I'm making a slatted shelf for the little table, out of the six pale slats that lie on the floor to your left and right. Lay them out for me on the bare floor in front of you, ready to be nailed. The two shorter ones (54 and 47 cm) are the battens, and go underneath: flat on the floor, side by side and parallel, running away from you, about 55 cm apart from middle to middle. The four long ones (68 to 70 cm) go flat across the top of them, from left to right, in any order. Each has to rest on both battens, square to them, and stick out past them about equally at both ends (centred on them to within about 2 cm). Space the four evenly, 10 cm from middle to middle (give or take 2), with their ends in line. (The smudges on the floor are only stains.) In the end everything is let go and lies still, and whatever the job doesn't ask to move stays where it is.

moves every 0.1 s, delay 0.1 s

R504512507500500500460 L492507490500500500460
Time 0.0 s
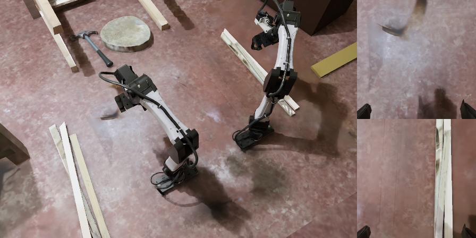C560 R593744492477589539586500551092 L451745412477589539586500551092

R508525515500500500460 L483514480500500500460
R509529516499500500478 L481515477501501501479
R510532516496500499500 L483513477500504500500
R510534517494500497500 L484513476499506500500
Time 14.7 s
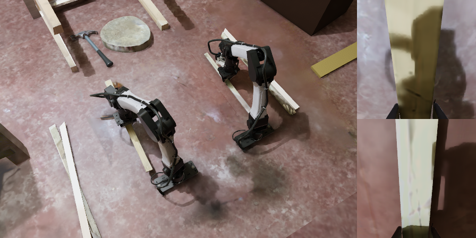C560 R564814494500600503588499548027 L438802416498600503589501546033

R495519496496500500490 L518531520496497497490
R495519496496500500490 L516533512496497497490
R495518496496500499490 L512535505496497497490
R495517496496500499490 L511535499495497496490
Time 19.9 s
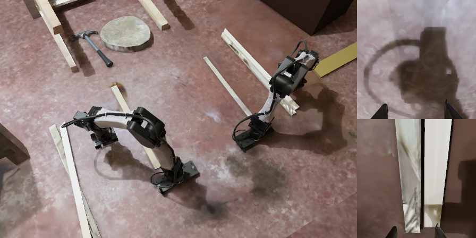C560 R643803461498600497588503547036 L415800385501600500589499546056

R524496477502494497500 L476493475500505502500
R527499475502495497500 L474492472500505502500
R531502469501496498500 L469492464500504502500
R523501476500496498500 L476493472500504502500
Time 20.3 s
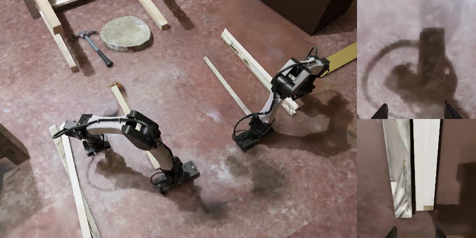C560 R650803455500600499588501548036 L409800377501600500590499544056

R517508482500495499500 L476494472500505502500
R515514484500495499500 L474493470500505502500
R514519482499496500500 L469494463500504502500
R509514485499497501500 L477494471500504501500
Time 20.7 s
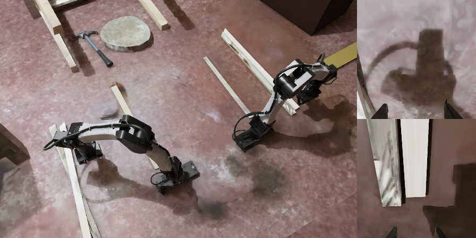C560 R656806450502600500587499550036 L402800368501600500591499542056

R505507490499497501500 L477495472500504502500
R503501494 L475495469500505502500
R503500495 L470496462500504502500
R503499495 L478496470499503502500
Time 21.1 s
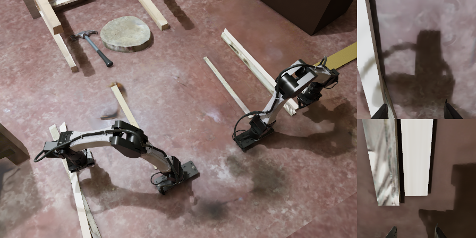C560 R657809448500600499586500551036 L395801359501600500591499541056

R503499495 L479502473499504502500
R502499497 L480504474500504502500
R501499498 L479507472500503501500
L482506473
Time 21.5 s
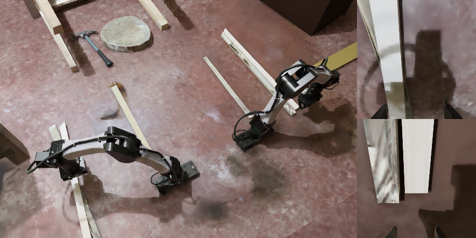C560 R658809447500600499585500552036 L389803351500600500592500539056

L487502481
L491502487
L493503490
L492506490
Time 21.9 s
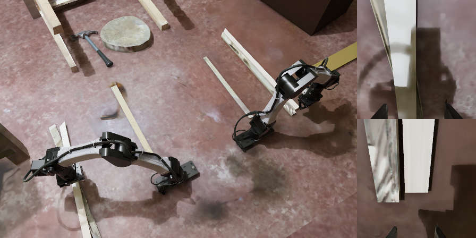C560 R658809447500600499585500552036 L386806346502600500593498538056

L493507490
L495507491
L496507491
L497507491
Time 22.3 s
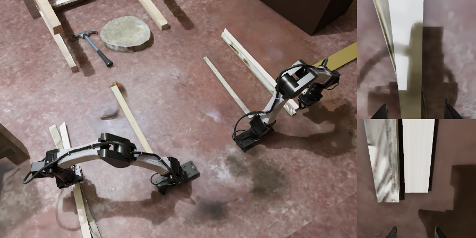C560 R658809447500600499585500552036 L384809346500600500593500537056

L499508491
L500507492
L501505493
L502504493
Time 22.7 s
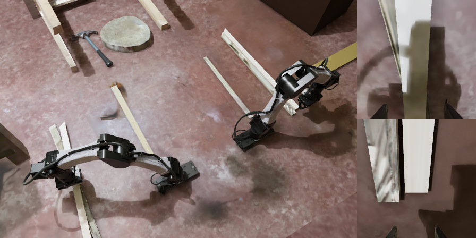C560 R658809447500600499585500552036 L383810345500600500593500537056

L502503493
L502503493
L501503493
L501503494
L501502497
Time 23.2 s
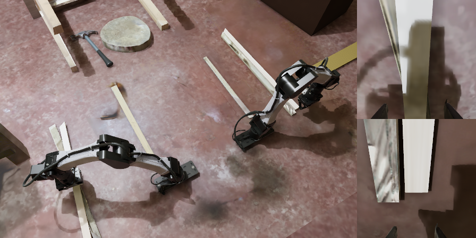C560 R658809447500600499585500552036 L384811343501600500593500538056

hold
hold
hold
R500509501500500500464 L499504500
